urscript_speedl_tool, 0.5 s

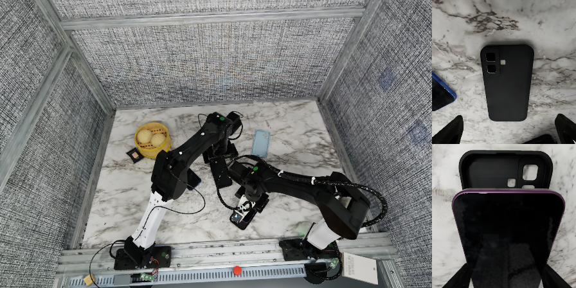R 113 874 297, 0 100 0, -78 0 62, 71. L -6 836 468, -2 100 -1, 97 2 25, 93. Camera 921, -2 83 55, 100 3 0

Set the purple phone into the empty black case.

speedl(in_tool([0.000, 0.001, 0.000, 0.00, 0.00, 0.00]), a=5) # right
rq_move(94) # right
speedl(in_tool([0.001, 0.002, -0.003, -0.01, 0.01, 0.00]), a=5) # left
rq_move(0) # left
